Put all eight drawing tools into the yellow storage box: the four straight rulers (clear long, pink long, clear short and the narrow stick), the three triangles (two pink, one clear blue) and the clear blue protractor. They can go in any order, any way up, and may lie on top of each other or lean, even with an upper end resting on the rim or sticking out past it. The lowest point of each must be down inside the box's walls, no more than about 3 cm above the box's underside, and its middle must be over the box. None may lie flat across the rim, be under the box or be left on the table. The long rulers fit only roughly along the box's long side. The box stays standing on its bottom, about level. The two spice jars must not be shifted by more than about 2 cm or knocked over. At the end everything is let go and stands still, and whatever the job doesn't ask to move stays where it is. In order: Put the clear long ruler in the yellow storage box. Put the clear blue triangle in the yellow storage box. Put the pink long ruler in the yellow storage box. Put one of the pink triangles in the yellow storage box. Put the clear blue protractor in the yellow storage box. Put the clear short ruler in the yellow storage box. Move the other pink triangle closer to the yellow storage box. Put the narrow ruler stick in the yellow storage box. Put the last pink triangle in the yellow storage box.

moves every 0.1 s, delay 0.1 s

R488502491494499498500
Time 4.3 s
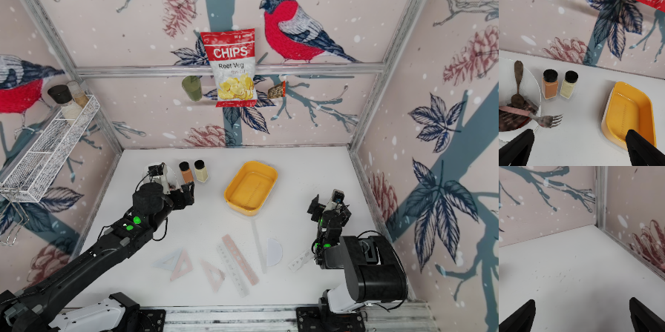C551 R574699372533520592593510465090 L442669369520538590596473491089

R477504482487498497500
R458506466477496494491
R448513454468496492491
R445524445459496490489
R450533440454497487494
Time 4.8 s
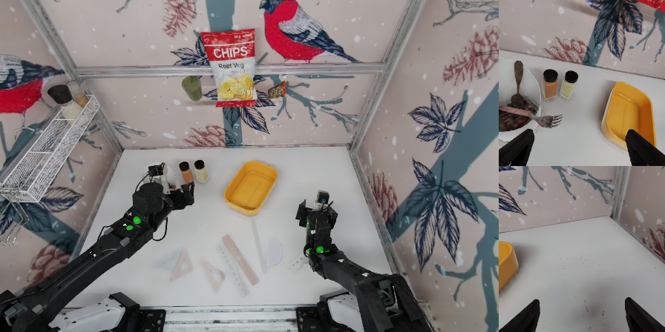C551 R553695364521535591597502477078 L442669369520538590596473491089

R454537433451496485491
R455534427452494485494
R457528426455493485491
R461524426457492486494
R462521429460491489490
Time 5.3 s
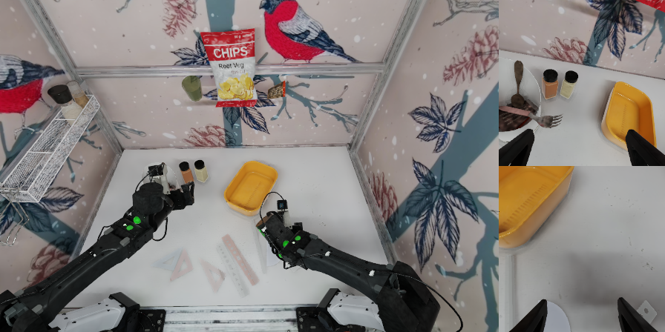C551 R525704343513575565598482501064 L442669369520538590596473491089

R459517431461489493493
R454514432462486496491
R451512433462484498494
R449514434463483500493
R448515435464482502495
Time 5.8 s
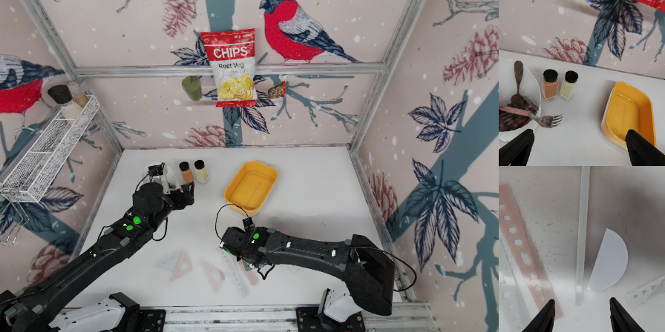C551 R502710321505596529595486529051 L442669369520538590596473491089

R459515445470485502500
R469513456476487502500
R484506471485491501500
R492501482491494501500
R497498489495496500500
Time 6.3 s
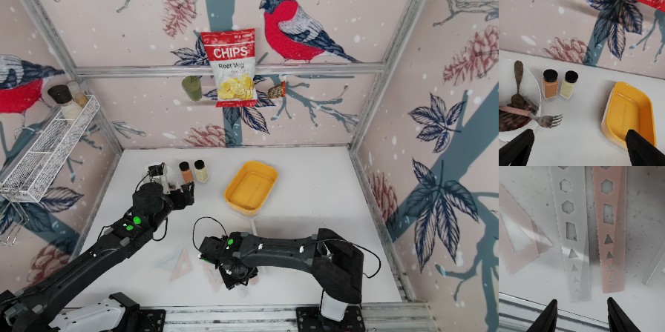C551 R489715308500600504590499543048 L442669369520538590596473491089

R499497493497497500500
R500497494498497499500
R500497495498497499500
R500497495499497499500
R500497495499497499500
R500497496499497499500
R500497495499497499500
R500497495499497499500
R500497495499497499500
R501497496499497499500
R501497496499497499500
R500497496
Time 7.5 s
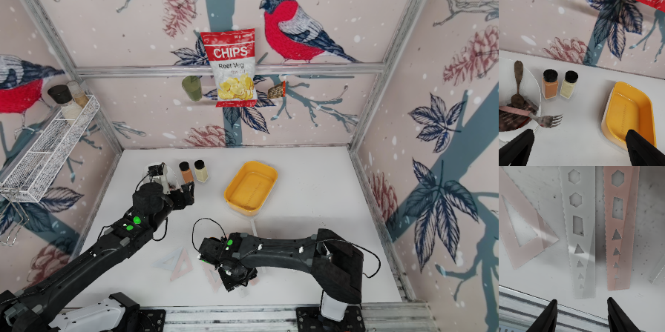C551 R489715307499600502590500544048 L442669369520538590596473491089

R500497497
R500497497
R500497497
R500497497
R500497497
R500497498
R501498498
R502499499
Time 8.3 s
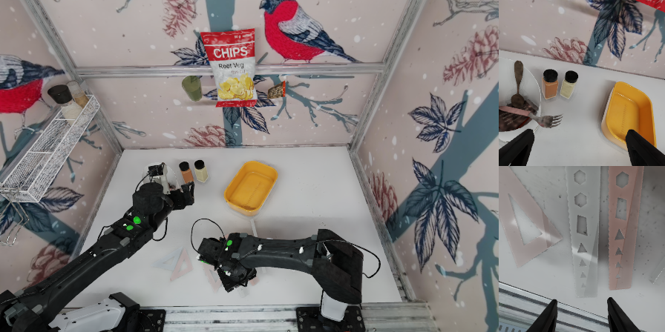C551 R488715307498600502589501545048 L442669369520538590596473491089

R502500499
R502500499
R504512498499498499500 L496511492493503508493
R505524498499496499500 L493522484487506516493
R506531498499497499500 L490532476480511524487
R504532499 L487534471477514528491
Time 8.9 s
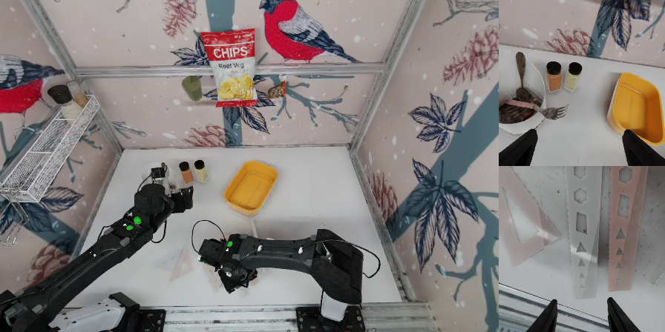C551 R490719306500600501588500548048 L440676366518550585598483489079

R500525501 L485533468476518529487
R499520502 L484536466474520529491
R500517501 L484540465472523528486
R501518501 L485541464471524527491
R503518501 L485542463470526524487
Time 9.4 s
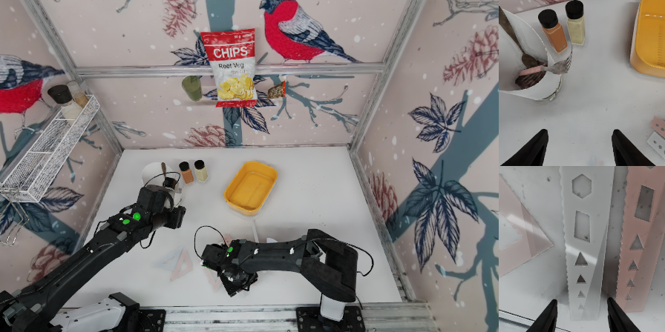C551 R489725306499600501587501549048 L434690355512578562594511468057

R503518500 L485540462470528522491
R504517500500500499488 L485538463470529519487
R504520500500501498488 L486536463470530517491
R505520500500501498484 L486534460470531514488
R505520500499501498490 L485531457470531511492
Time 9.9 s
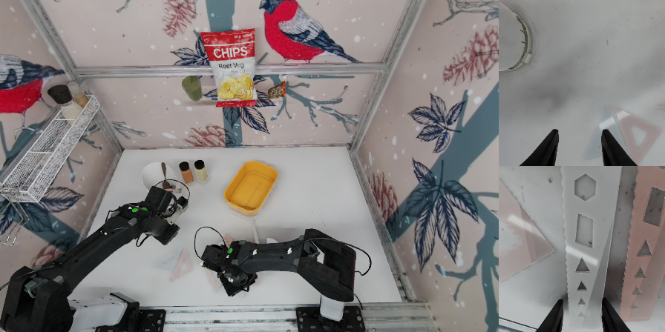C551 R489726306498600501587501549033 L428707343504597525573515434038

R506518499499501498468 L484524457475525507500
R506518499499501498469 L484520457480520505500
R506506499499501498470 L489513466486513502500
R506495500499501498470 L493507475490508501500
R506475500 L497499486494504500500
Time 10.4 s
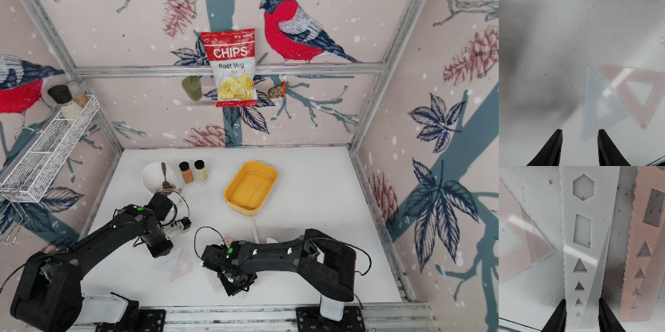C551 R489726306498600501587501549031 L424714333500600506556505417034

R505454500 L498498489495501499500
R504442501 L498498489495500499500
R507441499 L498498490496500499500
R513464497499501496490 L498498490496499499500
R515485496499501494490 L498498491496499499500
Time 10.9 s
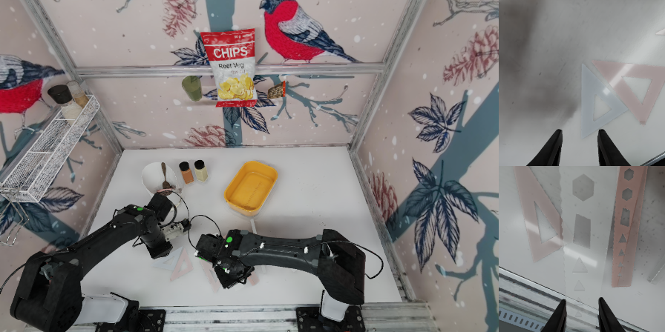C551 R486707307494600502587504549031 L423714332500600504553504416034

R515498496499501494490 L498498491496499500500
R510499497499501496490 L498498490496499500500
R506499498 L498498491496499500500
R505499499 L498498491496499500500
R503499499 L498498490496499500500
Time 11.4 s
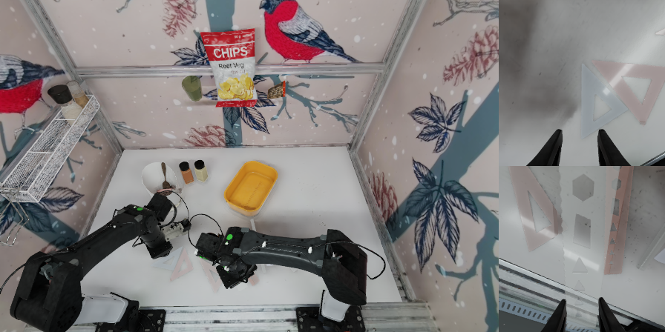C551 R489707306499600501587501549031 L423714332500600504553504416034

R503499500 L498498491496499500500
R503499500 L498498491496499500500
R503499500 L498498491496499500500
R503499500 L498498491496499500500
R503499500 L498498491496499500500
R502499500 L498498492497499499500
R502499500 L499498495
L500498497
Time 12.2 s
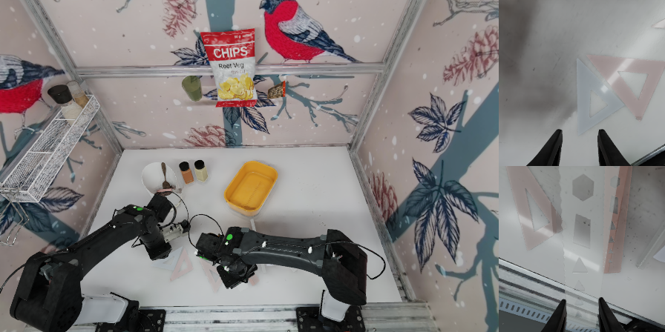C551 R489707306500600500587500549031 L423714330500600502554502416034

L500499498
hold
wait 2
R501497514501506501490 L501512500500501500500
R501496528501512501490 L502524500
R502493551502522502490 L502530500
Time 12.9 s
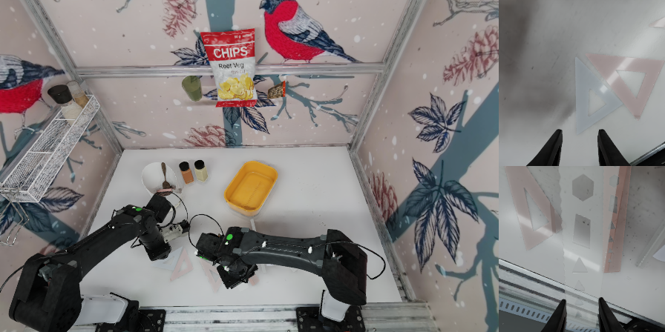C551 R489706307499600500588500547031 L423715330500600501554501416034

R501492568503529503490 L503530502
R502497576503531502490 L504522505
R503501577502531500490 L504517506
R504503577501530500490 L503515505
R504504578501529500490 L503516504
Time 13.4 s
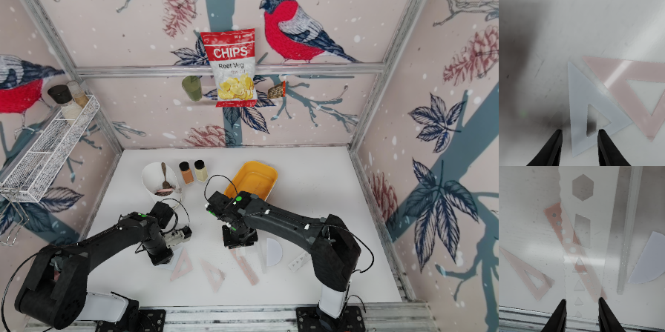C551 R490702334494600505599505511031 L423723329500600501554501416034

R506505578501528501490 L502516502
R506506577501528501490 L502516502
R506506576500528501490 L502512501500501500494
R506507576499528501490 L502512500499501500494
R507511566498526501490 L501512501500501500489
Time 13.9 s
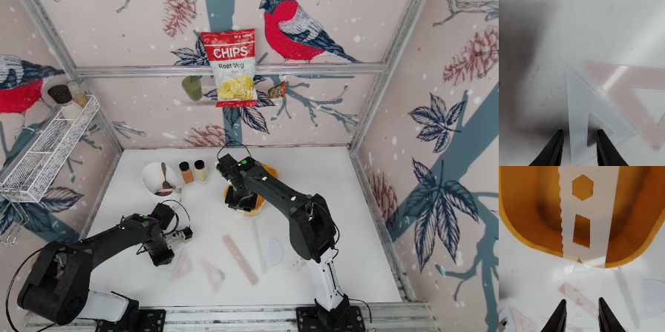C551 R491700370492599512595511471031 L423725329501600500554500416029

R508516554497523500490 L500512502500501501492
R509528528495515498490 L500512502500501501487
R507538510493508496490 L500512501500501501491
R505554498490504494490 L500512501500501502481
R503566499488502492490 L500512501500501502482
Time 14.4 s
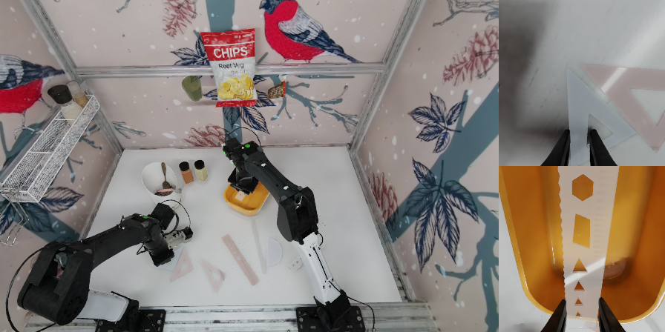C551 R493705384494599511587511452031 L423725329501600500554500416018

R502567500488501492490 L500504501500501502483
R502560501490501493490 L499495501
R502536502494501496514 L501478503
R501516504498501499512 L504462507
R501507505500501500511 L520452521505501498490
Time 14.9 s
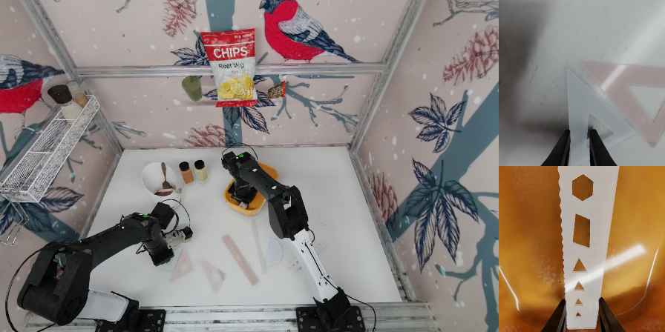C551 R493723384500600500587500451043 L424721330501600500554500416018

R502509502 L532454528507501496490
R502494502501501501500 L542462532507500495490
R502478502504501503500 L547469535506499494490
R502453501509500506500 L549473538506498493490
R502429501514500509500 L550474540507498493490
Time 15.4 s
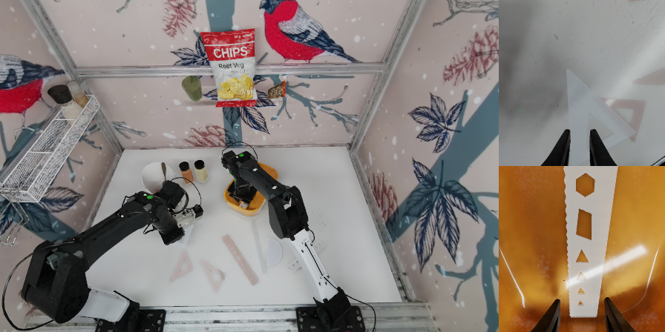C551 R494721383500600501587500451043 L438705343508599512551506414018

R509433485513490507500 L544477535506498493490
R516452467509479503500 L537481530505498494490
R523483445503467497500 L523490517503498497490
R522500437501459494500 L513497509
R514509435501454495500 L508501504
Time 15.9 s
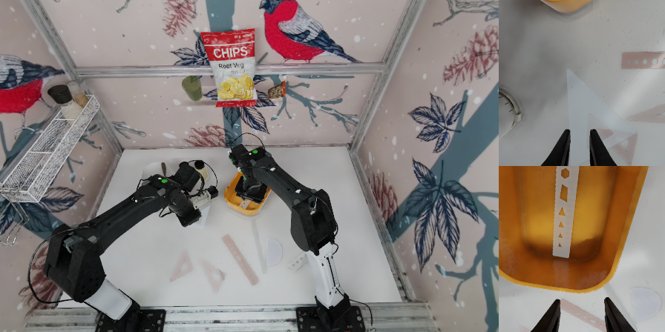C551 R501701369496600507594507467043 L451697354515597519553508415018

R507509437501453496500 L506501504
R494514437502453498500 L506501505
R485520435501453498500 L506501505
R477527435500456498505 L506501505
R473530437500459499505 L506501505
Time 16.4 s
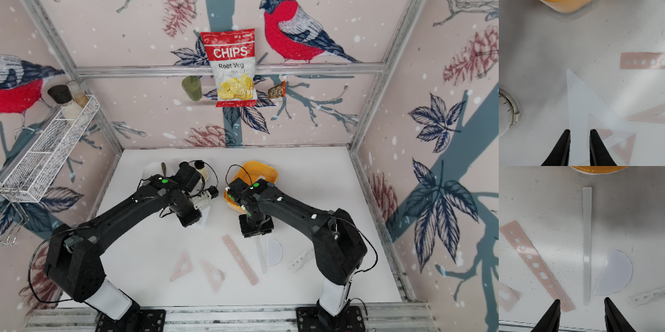C551 R502707334500600500596500529044 L451697353515597518553508416018

R476526451501470500500 L506501505
R480521464501479502500 L506501505
R486511485502489503500 L506501505
R491505496502495503500 L505501505
R495502502502497503500 L504499505
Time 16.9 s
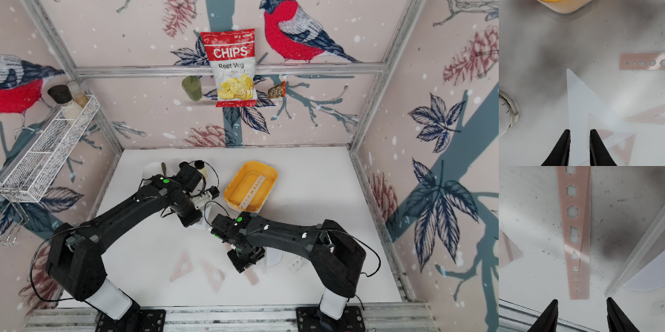C551 R496714319502600499584499554047 L452697353514597518553507416018

R497502501501498502500 L502498505
R498502501501498501500 L502498504
R499503500 L501499504
R499503500 L501499503
R499502500 L501499503
R499502500 L501499503
R499502500 L501499503
R499503500 L501500503
R499503500 L501500503
R499503500 L501500503
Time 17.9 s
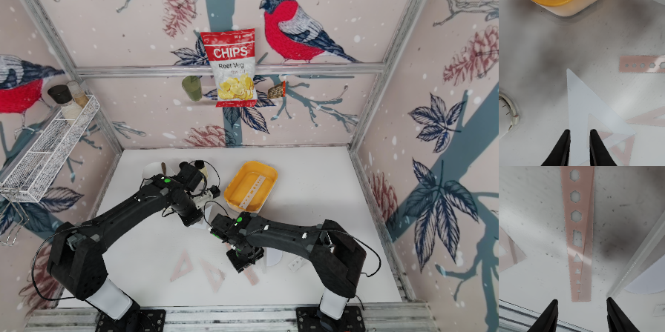C551 R495714320501600500584500554047 L453697354515597518553508416018

R499502500 L500500502
R499502500 L500500502
R499502500 L500500502
R500502500 L500500502
R500502500 L500500502
R500502500 L500500502
R500502500
R500502500
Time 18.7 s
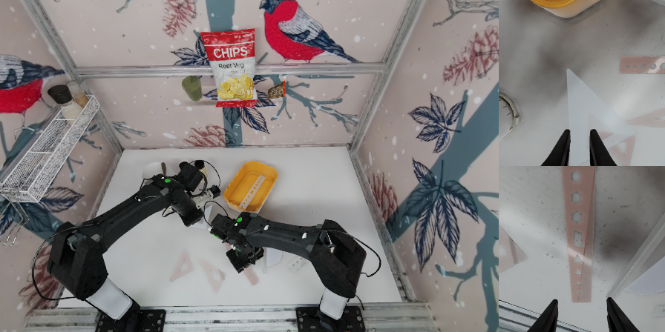C551 R495714320500600500584500554047 L453697354515597519553508416018

hold
hold
hold
hold
hold
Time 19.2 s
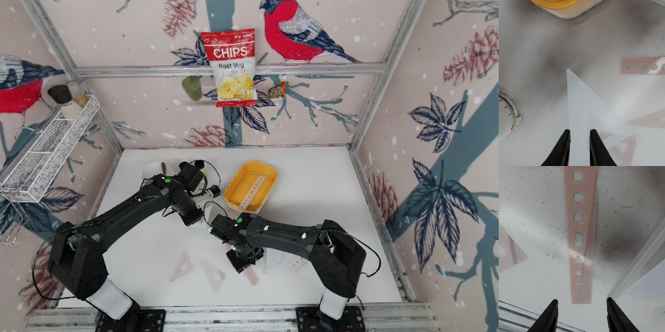C551 R495714320500600500583500555047 L453697355515597519553509416018

R499512501 L510500509501500498490
R498524501 L521500518503500497490
R498530501 L538500533505500495490
R497530502 L549500542507500494490
R496525503 L556499549508500494490
R496520503 L558498551508499494490
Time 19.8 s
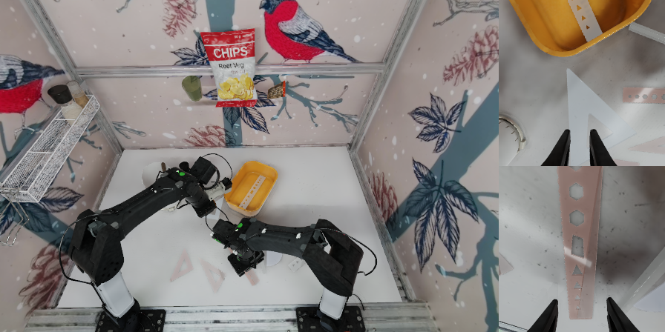C551 R495722319500600500583500555047 L468698367520595524552511416018

R497517503 L557497552507499494490
R498517502 L556498551507498494490
R500518501 L551500547506498495490
R500518501 L546503541504499496490
R501517501499500499495 L529517525
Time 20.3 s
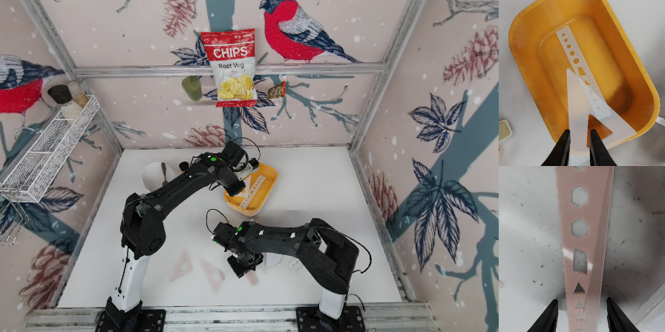C551 R494726320499600501583501555047 L493696389529589535554515417018

R501519501499500499495 L513532511498499501490
R501519501499500498489 L499551499492499506490
R502519502500500498492 L498562499490499508490
R502519501499500498488 L498561499490499508490
R503519500499501497491 L497551498491499508490
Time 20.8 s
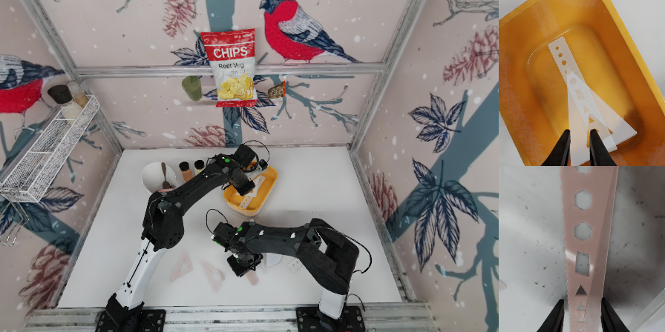C551 R494726320497600502583501556032 L497713392524592529554512416018

R503519500499501497468 L496526497495500505514
R503519499498501497469 L498506499498500502510
R503519499498501497470 L498499499499500501508
R503519499498501497470 L498498499
R503519499498501497490 L498501498
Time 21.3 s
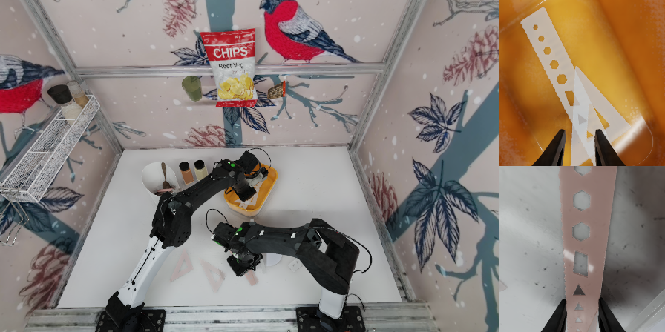C551 R494726320497600502583501556031 L497719392521594526553511416028

R504519499498501497490 L497504497
R503507499498501497490 L497505497
R504496499498501497490 L497504497
R504476499498501497490 L497489497501500499500
R502456500499501497490 L497474498504500497500
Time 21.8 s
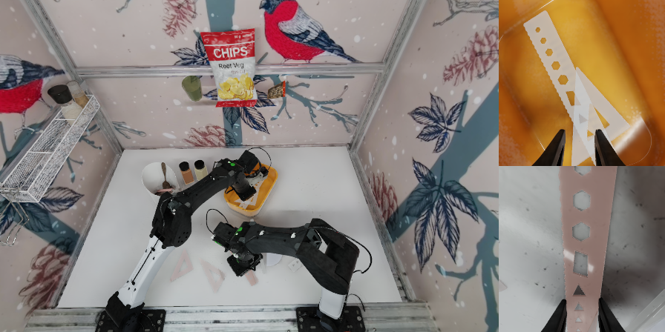C551 R494725320498600502583501556031 L497718392521594526553511416028

R503438507500504499490 L493454496507499494500
R508430511500507499490 L490431496511498491500
R520449524499519498490 L468434491508493491500
R531472537498530497490 L448450486503488493500
R537491547498539497490 L429475479497484496500
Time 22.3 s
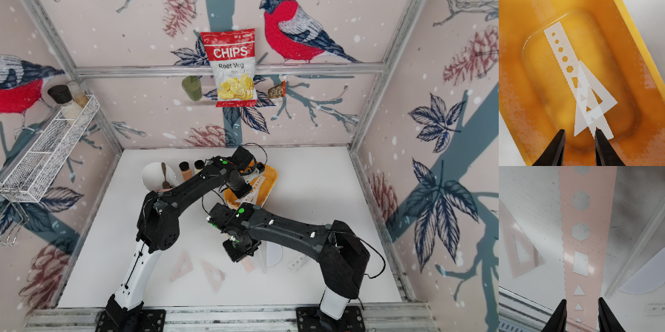C551 R494703328494600505589503546031 L490703386525591532557512419028

R535497551499542499490 L419491479494481497500
R525498549500539501490 L420498472493480498500
R521500547500536502490 L426496466493481497500
R512502531500525501490 L435495456494481496500
R505502517500515500490 L440498448495481496500
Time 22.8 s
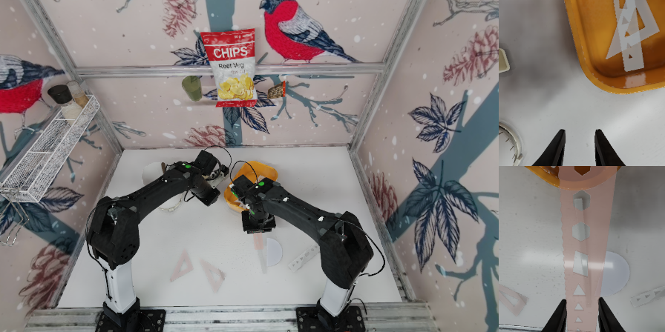C551 R507702345496600507600504503031 L458703375516595527576506435028

R500501509500508500490 L451504436494481497500
R498501507499505500490 L460509430494481498500
R498501507500504500490 L470513426495482498500
R499502506499504500490 L475516424496482499500
R499502505499504500490 L479518423496482500504
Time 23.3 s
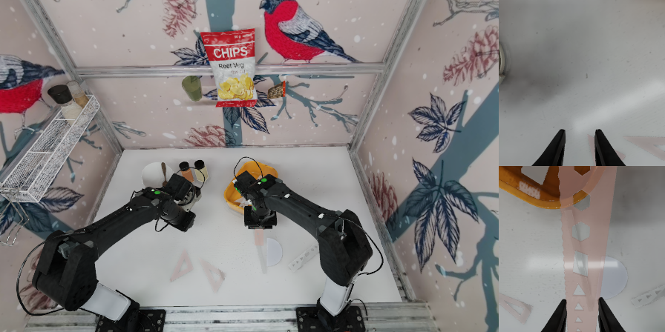C551 R507702346496600507600504499031 L442706349512597523587500452028

R499502505499504500490 L480520425496482501500
R499502505499504500490 L481519439496483501500
R499502505499504500490 L481519452496485502500
R499502505499503500490 L485514472497489502500
R500502504 L488510484498492503500
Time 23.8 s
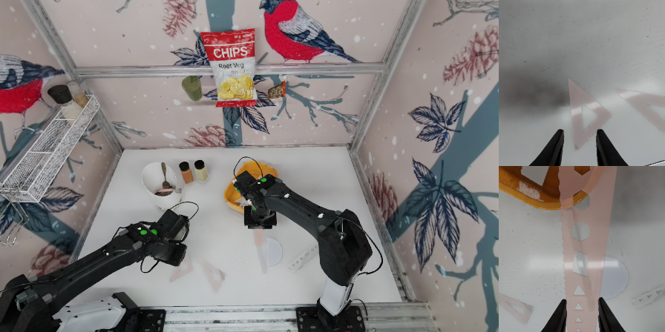C551 R506702346496600507600504498031 L438711325510597522594498466031

R500501503 L490507492498495503500
R500500502 L491506493498497503500
L491506493498498503500
L491506493498499503500
L491506493498499503500
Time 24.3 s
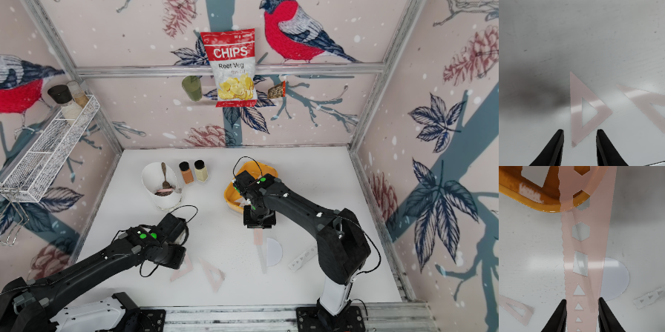C551 R506702347496600507600504497031 L437712324509597522595498470031

L491506493498499503500
L491506493498499503500
L491506493498500503500
L491506493498500503500
L491506493498500503500
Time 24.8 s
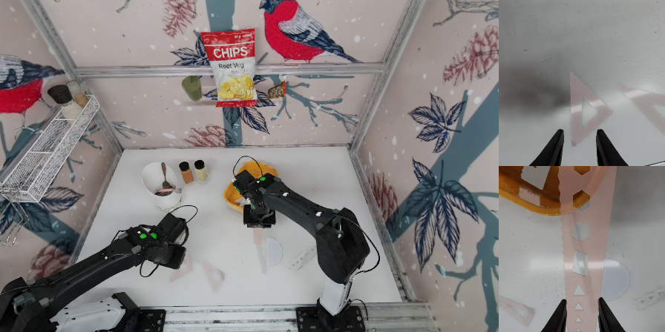C551 R506702347496600507600504496031 L437712324509597521595498470031

L492506493498500503500
L492506493498500503500
L492505493499500503500
L493504494
L493504494
L494504495
L494504495
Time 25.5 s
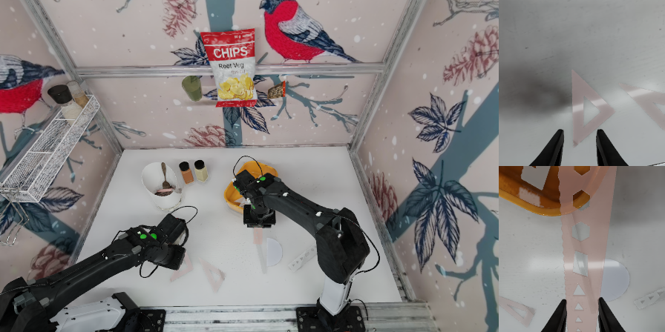C551 R506702347496600507600504496031 L436713324508597521596499471031

L494504494
L494504494
L494503495
L494503495
L494503495
L494503495
R498500513500506500490 L494515495
R495501527501511501490 L494528496
R492501549501518502490 L496531497
R490501561501523503490 L500527502
R489499570501524503490 L503519506
R489499569500524503490 L503514506
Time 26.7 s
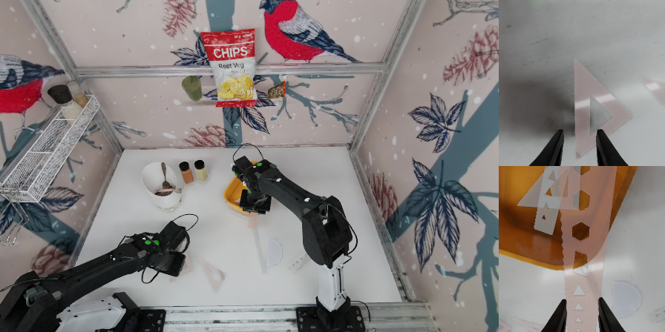C551 R502702368495599510597508475031 L434722321506598519596500471031

R491502559499522502490 L501512505
R493505548498521502490 L500512503
R498517523495514500490 L500513502
R502527505494508498490 L499513501
R504542493490503495490 L499513501500500500495
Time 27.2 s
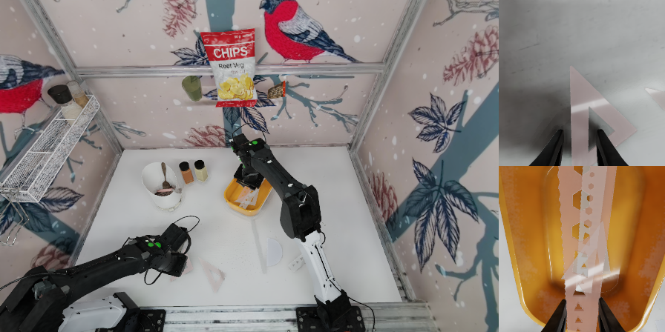C551 R499705389493599513588512454031 L435725322507598520596499471031

R502553493488502493490 L499512501500500500495
R501554495488501493490 L499511500500501501490
R501547496490500494490 L496510498499500502493
R501524496494500497514 L496509497499500502489
R500506498498500499512 L495508496499500502492
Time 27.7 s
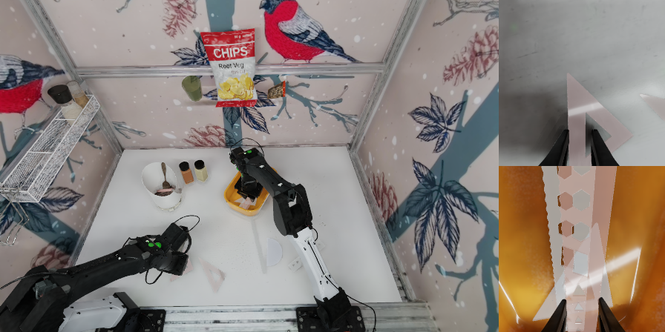C551 R500723388500600501588500452031 L436725323508597522596498471019

R500502497498500499511 L494510494498500502495
R501504496 L494510495498500502500
R501504496 L494510494498500502500
R502505495 L494510494498501502506
R501505496 L495510494498501502490
